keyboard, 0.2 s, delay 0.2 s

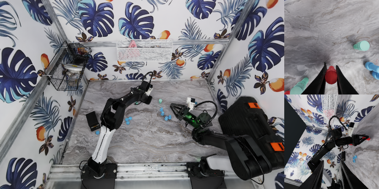R 170 645 433, -77 -13 62, 6 96 27, 40. L 30 832 618, 30 87 40, 86 -6 -50, 25. Camera 881, -1 77 63, 100 2 0

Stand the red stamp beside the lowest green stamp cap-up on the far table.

R> x1 L> r1 w1 x6
